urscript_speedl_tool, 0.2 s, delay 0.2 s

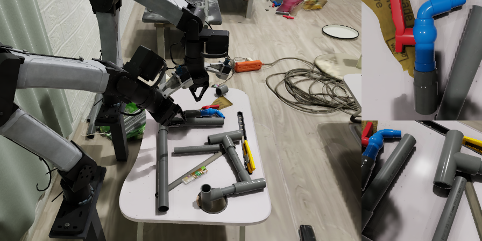R -9 522 659, 61 72 34, 49 0 -87, 57. L 49 556 815, 5 100 2, 22 1 -98, 51. Camera 653, 0 64 77, 100 0 0

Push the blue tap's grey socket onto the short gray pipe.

speedl(in_tool([0.000, 0.000, 0.000, 0.00, 0.00, 0.00]), a=5) # right
rq_move(98) # right
speedl(in_tool([0.015, -0.003, 0.065, 0.03, -0.28, 0.00]), a=5) # left
rq_move(133) # left
